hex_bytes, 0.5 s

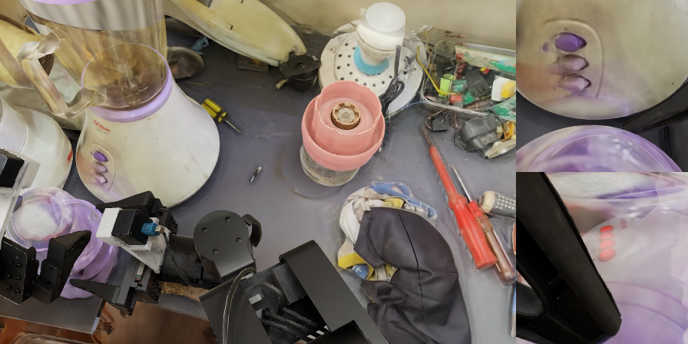R -201 583 194, -98 4 18, 18 0 98, 93. L -240 527 203, 33 65 68, 89 1 -45, 95. Camera 666, 0 89 45, 100 0 0

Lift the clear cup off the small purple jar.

8058068058228018112887F68088158038037F70D8
